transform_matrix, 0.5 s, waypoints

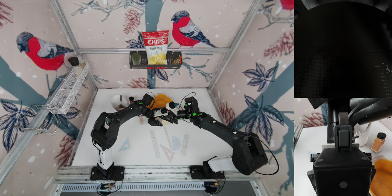R 290 -46 219, 17 93 -33, 98 -19 -3, 40. L 289 -40 150, -15 -77 -62, -99 17 2, 59. Camera -123 63 880, 65 -1 -76, -1 -100 0
right matrix: 0.091 0.982 0.167 0.290 0.319 -0.187 0.929 -0.046 0.944 -0.031 -0.330 0.219; gripper: 0.040
left matrix: -0.086 -0.985 -0.147 0.289 -0.612 0.169 -0.772 -0.040 0.786 0.023 -0.618 0.150; gripper: 0.059

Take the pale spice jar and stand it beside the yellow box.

right matrix: 0.093 0.975 0.204 0.305 0.297 -0.222 0.929 -0.080 0.950 -0.025 -0.310 0.219; gripper: 0.024
left matrix: -0.091 -0.984 -0.155 0.291 -0.604 0.178 -0.777 -0.020 0.791 0.023 -0.611 0.149; gripper: 0.076
